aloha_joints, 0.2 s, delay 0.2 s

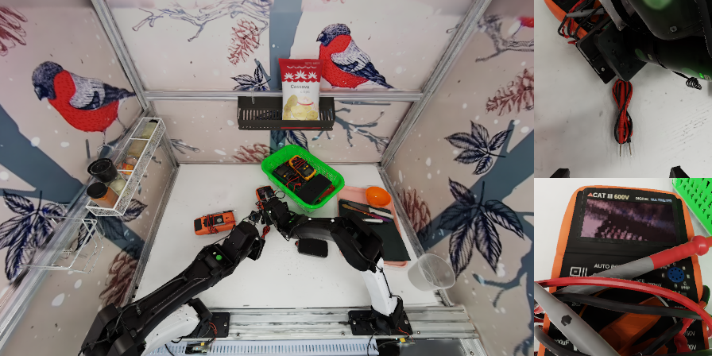R joints 47 128 80 8 23 14, 437 56 36, 76 24 -61, 34 -94 5, 78. L joints -43 59 38 -24 -12 -12, 247 124 148, 64 -31 -70, -43 -90 0, 56. Camera -91 91 887, 64 -2 -77, -1 -100 1
[-0.749, 1.024, 0.670, -0.421, -0.205, -0.208, 0.63, 0.818, 2.228, 1.394, 0.137, 0.394, 0.244, 0.87]

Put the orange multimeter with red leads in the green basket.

[-0.760, 1.036, 0.668, -0.410, -0.222, -0.226, 0.63, 0.808, 2.038, 1.469, -0.018, 0.278, 0.160, 0.40]
